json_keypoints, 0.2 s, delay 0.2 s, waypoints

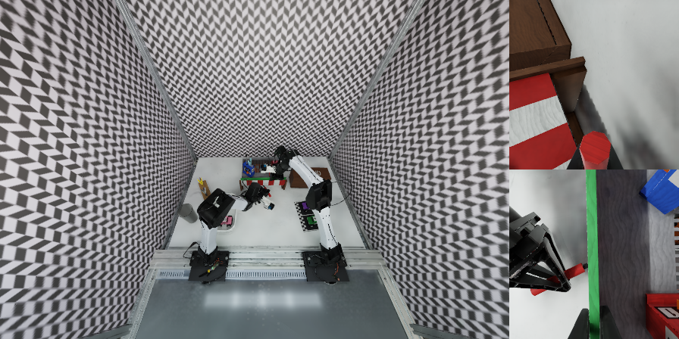R 430 -38 137, 0 46 -89, 100 1 0, 7. L 381 -20 54, 57 -65 -50, -25 44 -86, 14. Camera -112 59 896, 63 1 -77, 0 -100 -1
{"right": {"points": [430.7, -93.9, 243.8, 416.6, -38.6, 137.4, 443.6, -38.3, 137.4]}, "left": {"points": [312.0, 58.4, 114.3, 376.2, -12.0, 39.4, 384.9, -27.0, 68.6]}}

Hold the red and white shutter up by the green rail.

{"right": {"points": [431.1, -94.3, 243.6, 420.1, -38.6, 137.4, 440.1, -38.3, 137.4]}, "left": {"points": [326.8, 55.2, 117.1, 391.9, -18.4, 47.5, 397.0, -27.4, 64.6]}}
